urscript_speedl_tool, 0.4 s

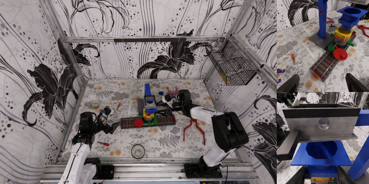R 112 710 454, -98 19 3, 3 1 100, 54. L -150 713 382, 64 42 64, 71 0 -71, 81. Camera 897, -1 77 64, 100 1 0

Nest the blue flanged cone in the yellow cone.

speedl(in_tool([0.001, 0.003, 0.011, 0.00, 0.00, -0.01]), a=5) # right
rq_move(218) # right
speedl(in_tool([0.000, 0.000, 0.000, 0.00, 0.00, 0.00]), a=5) # left
rq_move(26) # left
